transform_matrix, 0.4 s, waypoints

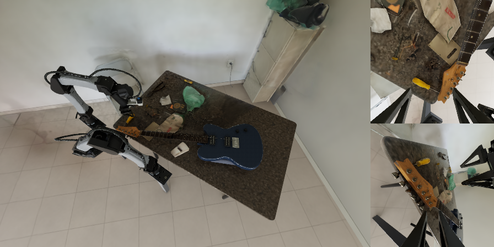R 15 -13 116, 89 12 -44, 46 -25 85, 22. L 190 12 165, 18 -25 -95, -77 -63 2, 75. Camera -112 -614 988, 43 30 -85, 58 -82 1
right matrix: 0.011 0.455 0.890 0.015 0.960 -0.253 0.117 -0.013 0.279 0.854 -0.440 0.116; gripper: 0.022
left matrix: 0.605 -0.775 0.184 0.190 -0.732 -0.632 -0.253 0.012 0.312 0.018 -0.950 0.165; gripper: 0.075

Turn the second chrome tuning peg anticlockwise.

right matrix: -0.344 0.070 0.936 0.008 0.939 0.034 0.343 0.031 -0.008 0.997 -0.077 0.026
left matrix: 0.430 -0.891 0.148 0.135 -0.841 -0.455 -0.294 -0.082 0.329 0.002 -0.944 0.110
